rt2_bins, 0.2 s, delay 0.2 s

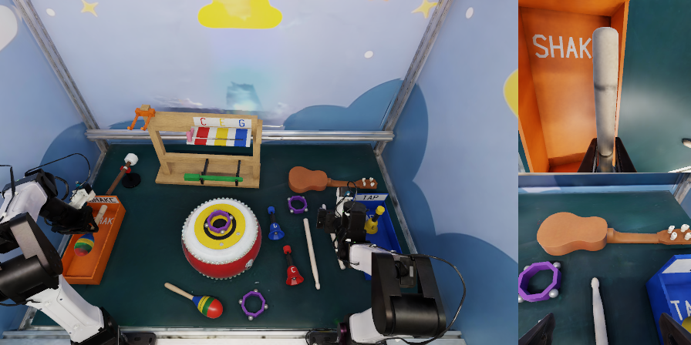R 378 -320 82, 84 -3 -53, -3 -100 1, 95. L 299 435 99, 13 -22 -97, 1 -98 22, 16. Camera -130 -60 893, 64 -1 -77, 0 -100 1

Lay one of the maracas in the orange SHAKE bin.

0 128 128 128 128 128 128 1 128 130 127 127 127 128 255
